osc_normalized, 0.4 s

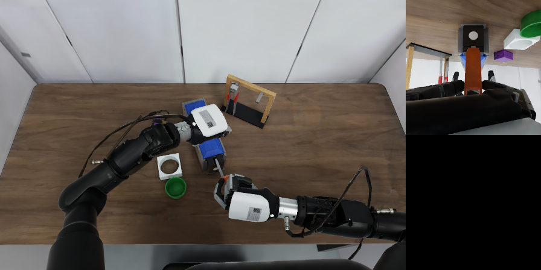R 297 -40 155, 80 23 -56, -27 96 0, 23, tips -46 136 168, -42 174 165, -39 123 101, -55 122 97, -76 121 92. L 436 2 118, 8 -1 -100, 29 -96 3, 82, tips 33 104 180, 31 205 175, 27 120 107, 46 120 106, 66 124 106. Camera 71 40 828, 47 -2 -88, -4 -100 0

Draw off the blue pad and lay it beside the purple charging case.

[-0.006, 0.001, -0.002, -0.008, -0.002, 0.002, 1.00, 0.000, 0.000, 0.000, 0.000, 0.000, 0.000, 0.000, 0.000, 0.000, 0.000, 0.000, 0.000, 0.000, 0.000, 0.000, -0.003, -0.007, -0.027, 0.033, -0.009, -0.028, -0.65, 0.000, 0.000, 0.000, 0.000, 0.000, 0.000, 0.000, 0.000, 0.000, 0.000, 0.000, 0.000, 0.000, 0.000, 0.000]
